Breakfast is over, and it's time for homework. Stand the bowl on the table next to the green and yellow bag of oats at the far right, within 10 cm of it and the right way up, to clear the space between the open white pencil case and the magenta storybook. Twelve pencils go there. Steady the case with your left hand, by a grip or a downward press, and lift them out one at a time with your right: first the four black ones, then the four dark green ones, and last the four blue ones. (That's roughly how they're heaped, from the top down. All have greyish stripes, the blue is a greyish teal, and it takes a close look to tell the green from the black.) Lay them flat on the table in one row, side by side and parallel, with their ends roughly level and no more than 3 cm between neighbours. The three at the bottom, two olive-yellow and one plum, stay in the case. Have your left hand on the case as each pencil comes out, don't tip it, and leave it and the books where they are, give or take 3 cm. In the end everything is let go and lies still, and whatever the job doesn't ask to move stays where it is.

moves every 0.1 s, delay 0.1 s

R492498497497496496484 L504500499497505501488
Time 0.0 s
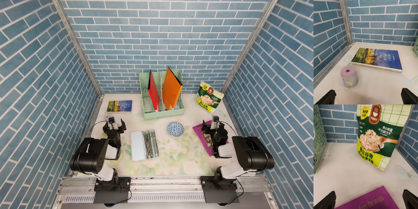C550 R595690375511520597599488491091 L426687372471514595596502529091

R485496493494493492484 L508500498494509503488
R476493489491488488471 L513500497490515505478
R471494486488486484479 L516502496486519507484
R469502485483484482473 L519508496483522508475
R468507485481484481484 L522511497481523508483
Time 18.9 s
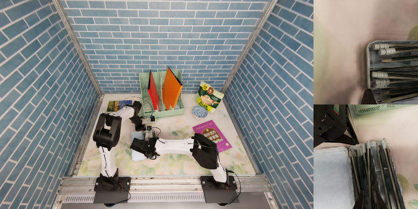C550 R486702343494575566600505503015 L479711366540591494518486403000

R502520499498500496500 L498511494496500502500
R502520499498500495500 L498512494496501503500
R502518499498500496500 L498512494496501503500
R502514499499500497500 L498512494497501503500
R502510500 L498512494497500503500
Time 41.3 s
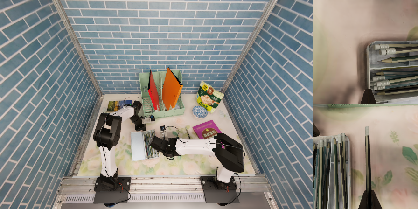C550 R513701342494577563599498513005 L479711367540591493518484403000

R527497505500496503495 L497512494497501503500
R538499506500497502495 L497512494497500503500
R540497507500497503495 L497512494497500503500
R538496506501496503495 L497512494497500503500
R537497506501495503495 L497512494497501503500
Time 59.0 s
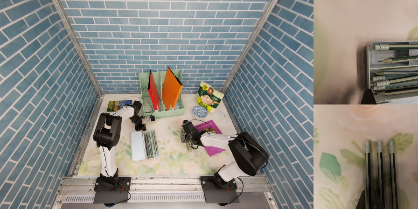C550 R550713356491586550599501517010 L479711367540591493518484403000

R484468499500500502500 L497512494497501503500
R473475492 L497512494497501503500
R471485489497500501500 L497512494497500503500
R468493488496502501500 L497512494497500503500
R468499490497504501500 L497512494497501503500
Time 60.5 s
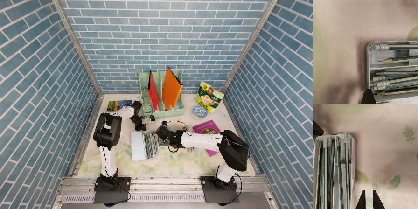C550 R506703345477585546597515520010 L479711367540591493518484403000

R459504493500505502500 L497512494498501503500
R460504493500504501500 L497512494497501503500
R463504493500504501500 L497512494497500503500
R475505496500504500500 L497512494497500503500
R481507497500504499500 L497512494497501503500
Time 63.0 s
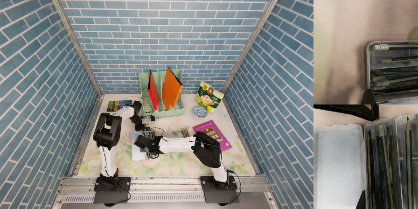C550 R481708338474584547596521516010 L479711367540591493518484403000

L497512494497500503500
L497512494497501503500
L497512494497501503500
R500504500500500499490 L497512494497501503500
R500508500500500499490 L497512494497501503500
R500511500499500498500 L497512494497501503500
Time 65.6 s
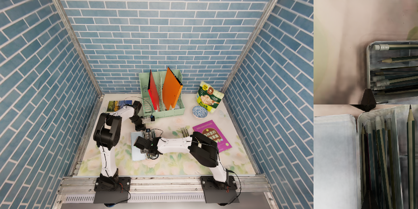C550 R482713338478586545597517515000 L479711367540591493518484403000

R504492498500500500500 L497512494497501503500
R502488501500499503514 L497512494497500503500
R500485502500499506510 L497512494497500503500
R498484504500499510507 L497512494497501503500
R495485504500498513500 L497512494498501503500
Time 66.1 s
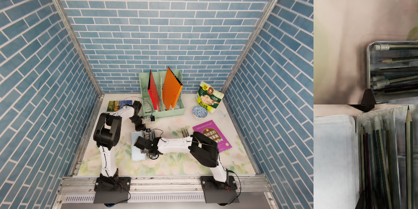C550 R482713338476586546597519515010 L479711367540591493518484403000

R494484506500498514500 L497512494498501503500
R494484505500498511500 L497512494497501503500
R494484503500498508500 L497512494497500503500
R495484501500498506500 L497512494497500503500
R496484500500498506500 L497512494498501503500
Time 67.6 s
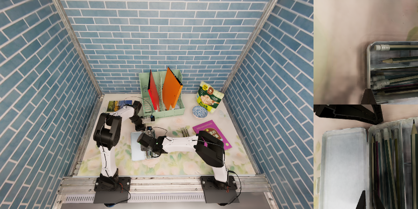C550 R480708340464582545593531517010 L479711366540591493518484403000

R503504499 L497512494498501503500
R502503499 L497512494497500503500
R502503500 L497512494497500503500
R501502500 L497512494498501503500
R500502500 L497512494498501503500
L497512494498501503500
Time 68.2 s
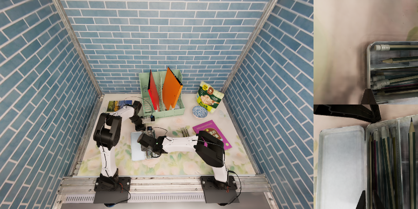C550 R481709339465583545594530517010 L479711366540591493518484403000

L497512494497500503500
L497512494498501503500
L497512494498501503500
L497512494498501503500
L497512494498501503500
R498502501501500500490 L497512494498501503500
R497503502501500501490 L497512494497501503500
R498506501500500500500 L497512494497500503500
R498508501 L497512494498501503500
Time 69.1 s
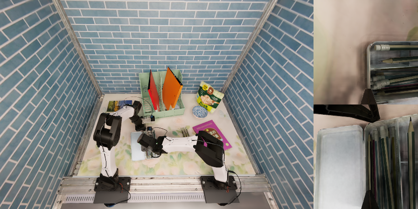C550 R481710339466583545594529517000 L479711366540591493518484403000

R498508501 L497512494498501503500
R498508501500500500500 L497512494497501503500
R499509500500500499500 L497512494497501503500
R500509500 L497512494498500503500
R499506500 L497512494498501503500
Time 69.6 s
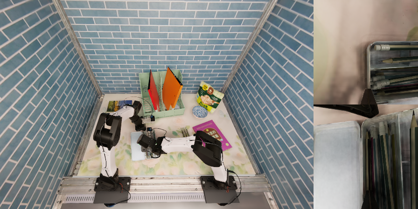C550 R481713339468584544595528516000 L479711366540591493518484403000

R499504500 L497512494497501503500
R498503501 L497512494498501503500
R498503501 L497512494498500503500
R497503501 L497512494498501503500
R497502501 L497512494498501503500
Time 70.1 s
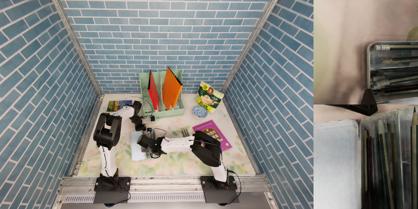C550 R481714340468584545595527516000 L479711366540591493518484403000

R497502500 L497512494498501503500
R497502501 L497512494497501503500
R497502500 L497512494498501503500
R497502500 L497512494498501503500
R497501500 L497512494498501503500
R497501500 L497512494497501503500
R497501500 L497512494498501503500
R497501499 L497512494498501503500
R497501500 L497512494497501503500
R497501500 L497512494498501503500
R497501500 L497512494498500503500
R498501499 L497512494498501503500
R498501499 L497512494498501503500
R498501499 L497512494498501503500
R498501499 L497512494498501503500
R498498499 L497512494498501503500
R499496499499500502500 L497512494498501503500
R498495499 L497512494498500503500
R498495499 L497512494498500503500
R498495499 L497512494498501503500
R498495499 L497512494498501503500
R498497499 L497512494498501503500
R499498499 L497512494498501503500
R499499499 L497512494498500503500
R499500499 L497512494498501503500
L497512494498501503500
L497512494498501503500
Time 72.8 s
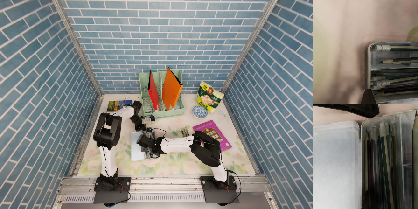C550 R480713340467583545595528516000 L480711366540591493518484403000

L497512494498501503500
L497512494498501503500
L497512494498501503500
R502501499 L497512494498501503500
R503502499 L497512494498501503500
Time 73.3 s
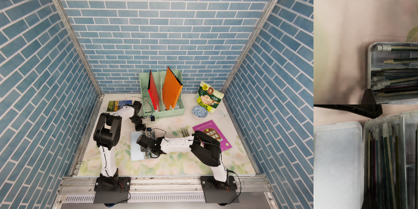C550 R479713340466583545594530516000 L480711366541591493518484403000

R504502499 L497512494498501503500
R503502499 L497512494498501503500
R503502499 L497512494498500503500
R503502499 L497512494498501503500
R503502499 L497512494498501503500
R503502499 L497512494498501503500
R503501499 L497512494498501503500
R503500499 L497512494498500503500
R504500499 L497512494498501503500
R504500498500499498500 L497512494498501503500
R505500498 L497512494498501503500
R506500498499500497500 L497512494498501503500
R506500498499500497500 L497512494498500503500
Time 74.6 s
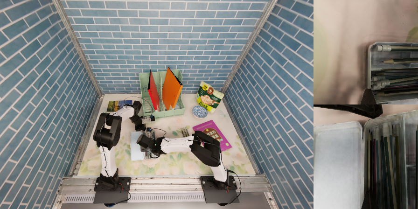C550 R479713340465582545594530516000 L480711366541591493518484403000

R507501497499500496500 L497512494498501503500
R508501497499500495500 L497512494498501503500
R509502497498500495500 L497512494498501503500
R510502497498500495500 L497512494498501503500
R511503496498500494500 L497512494498500503500
R510503496498499494500 L497512494498501503500
R510503496498499494500 L497512494498501503500
R510502496498500494500 L497512494498501503500
R510502496498500494500 L497512494498500503500
R509502497498500495500 L497512494498501503500
R508502497499500496500 L497512494498501503500
R507501498499500497500 L497512494498501503500
R502499499 L497512494498501503500
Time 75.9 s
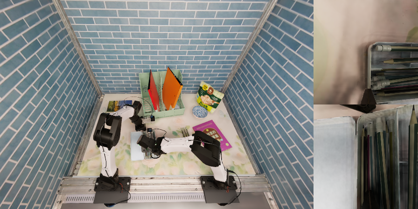C550 R483715339470585543595525516000 L480711366541591493518484403000

R498496503 L497512494498501503500
R497495502 L497512494498501503500
R497495502 L497512494498501503500
R498496502 L497512494498501503500
R498496502 L497512494498501503500
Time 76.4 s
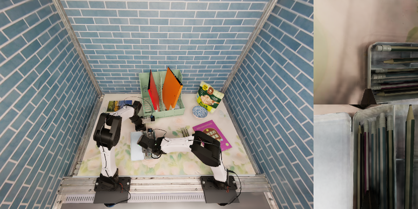C550 R483715339471586543596525516000 L480711366541591493518484403000

R498496502 L497512494498501503500
R498496502 L497512494498501503500
R498496502 L497512494498501503500
R498496502 L497512494498501503500
R497491502502500502500 L497512494498500503500
R496486503502500504500 L497512494498501503500
R494482502502500505500 L497512494498501503500
R493480502503500507500 L497512494498501503500
R491484498501502512519 L497512494498501503500
R491489496500504515519 L497512494498501503500
R489491496499504517515 L497512494498501503500
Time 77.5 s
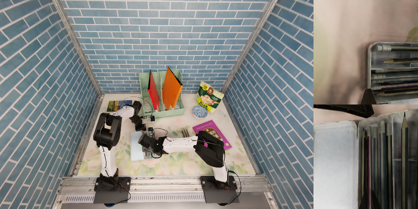C550 R484711338465583544594532514018 L480711366541591493518484403000

R484490495499504519500 L497512494498501503500
R481488495499504521500 L497512494498501503500
R479486494499504522500 L497512494498501503500
R480486496499504519500 L497512494498501503500
R481486498500502515500 L497512494498500503500
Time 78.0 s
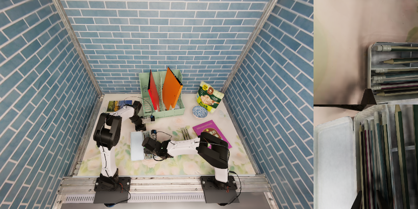C550 R483712335456578544589545509019 L480711366541591493518484403000

R483486500501501511500 L497512494498500503500
R487487500501500508500 L497512494498501503500
R489489500501500506500 L497512494498501503500
R490490500500500506500 L497512494498501503500
R492492500500500505500 L497512494498501503500
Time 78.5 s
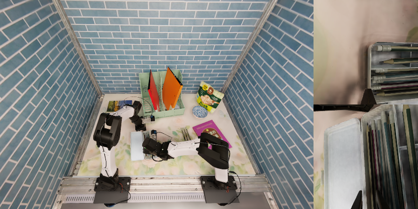C550 R480710335451575545585551508019 L480711366541591493518484403000

R494494500500500503500 L497512494498501503500
R496496500 L497512494498501503500
R498498500 L497512494498501503500
R498498501 L497512494498501503500
R498498501 L497512494498501503500
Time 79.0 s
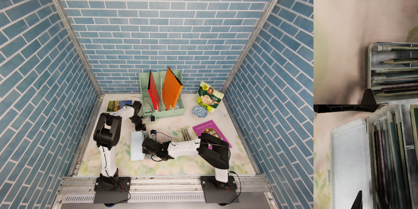C550 R479709335450574545584553508019 L480711366541591493518484403000

R498498501 L497512494498501503500
R499498501 L497512494498500503500
R499499501 L497512494498500503500
L497512494498501503500
L497512494498501503500
L497512494498501503500
L497512494498501503500
L497512494498501503500
R502506500 L497512494498501503500
R502510500499500498500 L497512494498501503500
R503510500 L497512494498501503500
R503513499499500497500 L497512494498501503500
R503516499499500496500 L497512494498501503500
R504517499499500496500 L497512494498501503500
R504520499499500495500 L497512494498501503500
R505522499498500495500 L497512494498501503500
R505522499498500495500 L497512494498501503500
R504519499499500496500 L497512494498501503500
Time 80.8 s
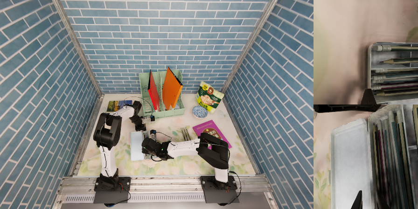C550 R478710335450574545585553507019 L480711366541591493518484403000

R503517499499500496500 L497512494498501503500
R502517500499500497500 L497512494498501503500
R502517500499500497500 L497512494498501503500
R501516500 L497512494498501503500
R501514500 L497512494498500503500
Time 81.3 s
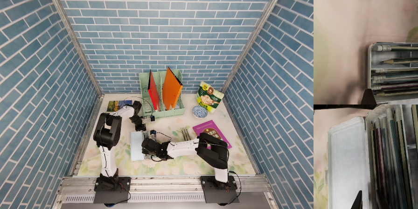C550 R479711335451574545585552507019 L480711366541591493518484403000

R501514501 L497512494498501503500
R501513501 L497512494498501503500
R501513500 L497512494498501503500
R501512500 L497512494498501503500
R501507500 L497512494498500503500
R501505500 L497512494498500503500
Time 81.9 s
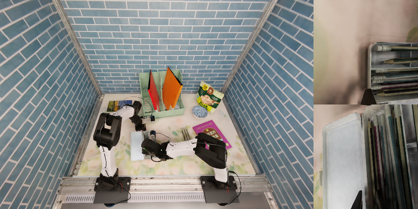C550 R479713335451575545586551507019 L480711366541591493518484403000

R500505499 L497512494498501503500
R500505499 L497512494498501503500
R501505500 L497512494498501503500
R502505500 L497512494498501503500
R502505500 L497512494498501503500
R502505499 L497512494498501503500
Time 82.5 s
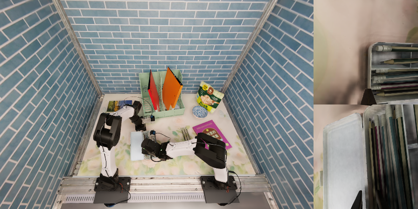C550 R478712335451575545585552507019 L480711366541591493518484403000

R502505499 L497512494498501503500
R502505499 L497512494498500503500
R502505499 L497512494498501503500
R503505499 L497512494498501503500
R504505498 L497512494498501503500
R504506498 L497512494498501503500
R505506498 L497512494498501503500
R505506498 L497512494498500503500
R505506498 L497512494498501503500
R505506498 L497512494498501503500
R505506498 L497512494498501503500
R505506498 L497512494498501503500
R505506498 L497512494498500503500
R505506498 L497512494498501503500
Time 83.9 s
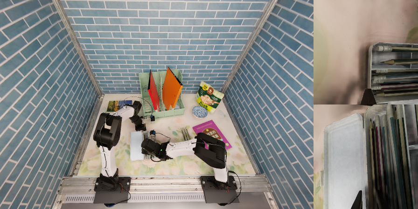C550 R478712336450574545585552507019 L480711366541591492518484403000

R505506498499500497500 L497512494498501503500
R505506498499500497500 L497512494498501503500
R505506498499500497500 L497512494498501503500
R505506498499500497500 L497512494498501503500
R505506498499500497500 L497512494498501503500
R505506499499500497500 L497512494498501503500
R505501499499500498500 L498505496500500502500
R504496499500500499500 L499498499502500501500
R502492499500500500500 L499491501504500500500
R502487499501500501500 L500484503506500499500
R501483502 L489482502505501499500
R500480505502501501500 L478479500505501499500
R500479514504502497490 L466478496504503500500
R499479521505504493490 L457477495504503500500
R498479525506504493494 L463477496505504500500
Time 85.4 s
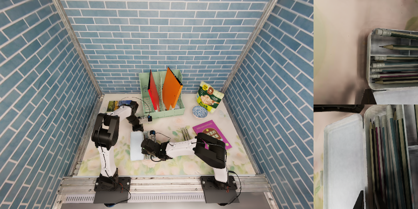C550 R477711337452575546586550508009 L471710365540591490519482404000

R501484529507506490491 L463477495506506500500
R505487531507506488492 L462478494506507501500
R505488528507506488500 L465479494506506501500
R506487531507506487500 L463479494505506502500
R507487530507507486500 L466479494505506502500
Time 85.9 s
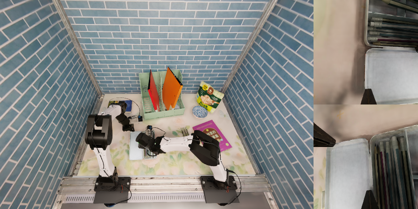C550 R475710348465577553592539505000 L455708362540591487516480403000

R507487528507506488500 L470479495505506501500
R509487527507506488500 L480479500507505501500
R510487524506506488500 L491480503507505501500
R508486524506506489500 L497480506508504501500
R508485521506505490500 L498480507508503501500
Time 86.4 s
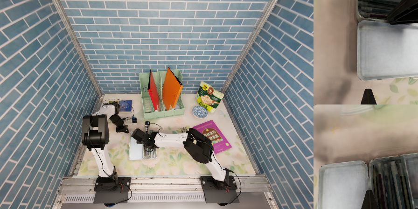C550 R474710355476578558596528502000 L449708359539591484513478403000

R510485515505504492500 L498481508508502501500
R509487513504503493500 L499480509508502501500
R508489513504503494500 L499482508508501501500
R506490514504503495500 L499488505505501501500
R506490514504503495500 L499496501
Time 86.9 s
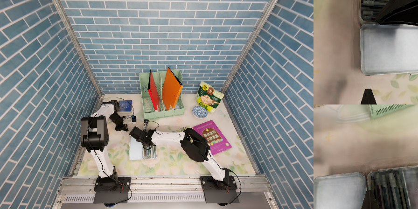C550 R475710359483577561598521500000 L449702362538592491512485402000

R506492514504503495500
R507492511504503495500 L500503500
R507492508503503496500 L500503500
R508492506502502496500 L500503500
R507492505501502497500 L500502500
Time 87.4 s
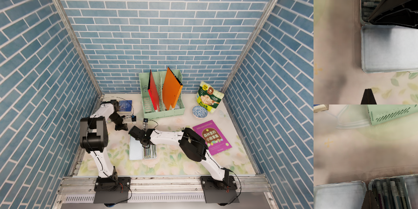C550 R475710361485576563598520500000 L448702362538592491512485402000

R507492505501502497500 L500502500
R507492504501502497500 L500502500
R506492504501502498500 L500502500
R504492504 L500502500
R500492503 L501502500
